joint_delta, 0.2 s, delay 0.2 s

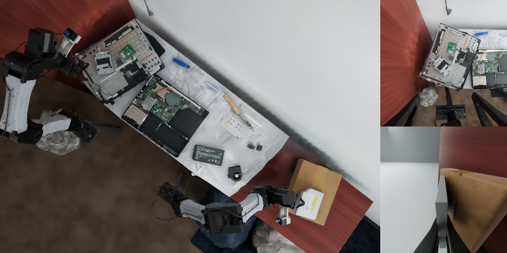R joints -45 119 68 26 27 101, 337 -753 106, 25 -89 -38, -12 37 -92, 12. L joints 14 77 97 -85 6 12, 271 356 303, 44 0 -90, 0 -100 0, 95. Camera 282 -170 1265, 3 2 -100, 59 -81 0

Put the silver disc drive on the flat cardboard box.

R496515509529509494496
